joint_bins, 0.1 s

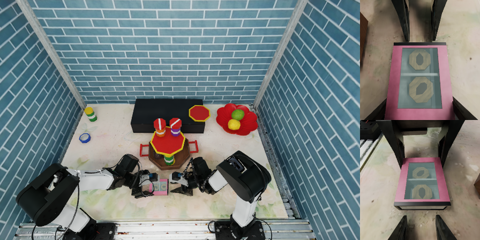R joints 35 103 22 35 -46 -36, 185 -33 18, -2 86 -50, 100 1 -2, 36. L joints -34 89 27 0 33 46, 186 70 20, 2 -68 -74, -100 -2 -1, 70. Camera -120 -52 890, 64 -2 -77, -1 -100 1

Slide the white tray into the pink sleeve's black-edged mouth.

128 128 128 128 128 128 99 128 128 128 128 128 128 168
